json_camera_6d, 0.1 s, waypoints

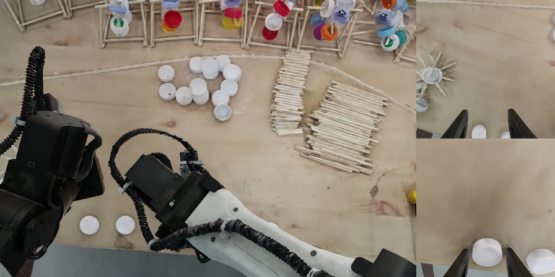R -18 152 670, 0 30 95, 99 -13 5, 42. L -206 40 607, -12 -19 98, 97 -22 7, 45. Camera 699, 0 -31 -95
{"right": {"position": [-0.018, 0.152, 0.670], "rotation": [-0.136, -0.945, 0.298, 0.991, -0.128, 0.045], "gripper": 0.042}, "left": {"position": [-0.206, 0.040, 0.607], "rotation": [-0.196, -0.959, -0.206, 0.974, -0.215, 0.075], "gripper": 0.045}}

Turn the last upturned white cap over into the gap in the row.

{"right": {"position": [-0.017, 0.149, 0.660], "rotation": [-0.182, -0.949, 0.256, 0.983, -0.169, 0.074], "gripper": 0.043}, "left": {"position": [-0.206, 0.040, 0.607], "rotation": [-0.197, -0.957, -0.214, 0.972, -0.219, 0.084], "gripper": 0.045}}
